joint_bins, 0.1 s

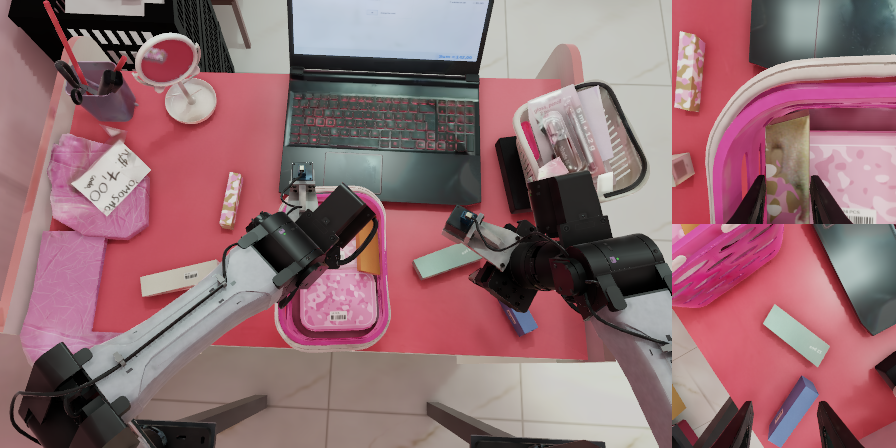R joints 13 84 72 -63 -15 -45, 287 -197 156, 17 30 -94, 86 -51 -1, 46. L joints -44 109 88 -57 -19 -45, 331 69 108, 37 9 -92, 6 -100 -8, 33. Camera 144 -8 844, 27 4 -96, 4 -100 -3

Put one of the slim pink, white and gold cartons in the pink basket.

127 135 130 128 125 113 138 128 128 139 117 128 128 86
